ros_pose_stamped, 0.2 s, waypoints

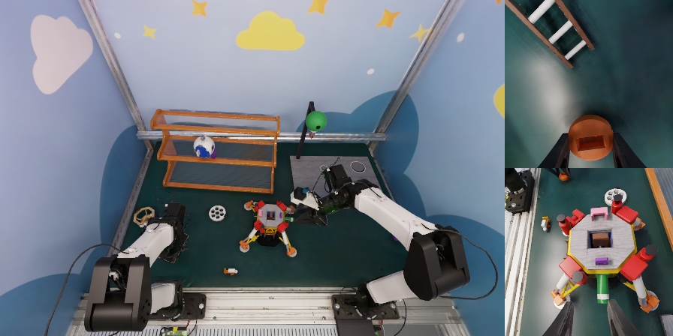R 247 -99 159, -1 73 -69, 99 -9 -11, 32. L 170 344 22, 6 23 -97, 95 -32 -2, 41. Camera -138 74 882, 64 -2 -77, 0 -100 2
right_pose: {position: {x: 0.2469, y: -0.0990, z: 0.1587}, orientation: {x: -0.693, y: -0.603, z: -0.255, w: 0.302}}
right_gripper: {position: 0.0323}
left_pose: {position: {x: 0.1703, y: 0.3445, z: 0.0220}, orientation: {x: -0.807, y: -0.578, z: -0.094, w: 0.077}}
left_gripper: {position: 0.0408}

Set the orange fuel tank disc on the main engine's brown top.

right_pose: {position: {x: 0.2273, y: -0.0815, z: 0.2033}, orientation: {x: -0.718, y: -0.481, z: -0.223, w: 0.451}}
right_gripper: {position: 0.0332}
left_pose: {position: {x: 0.2101, y: 0.3187, z: 0.0556}, orientation: {x: -0.844, y: -0.516, z: -0.144, w: -0.006}}
left_gripper: {position: 0.0280}
